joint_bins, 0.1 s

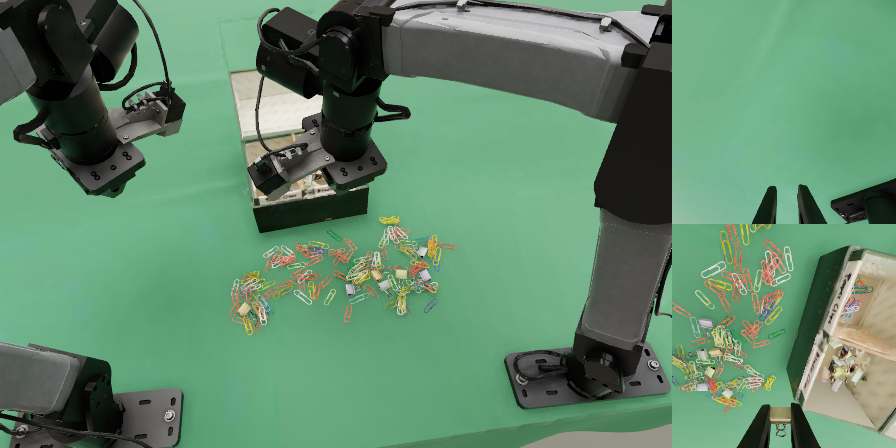R joints 52 108 99 -73 4 -59, 243 -11 141, 12 6 -99, 93 35 13, 16. L joints -18 77 73 -78 -12 31, 243 274 174, 18 17 -97, -72 -65 -25, 17. Camera -151 33 622, 56 -6 -82, -10 -99 0

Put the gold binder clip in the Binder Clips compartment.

125 137 141 126 129 131 31 128 128 128 128 128 128 44
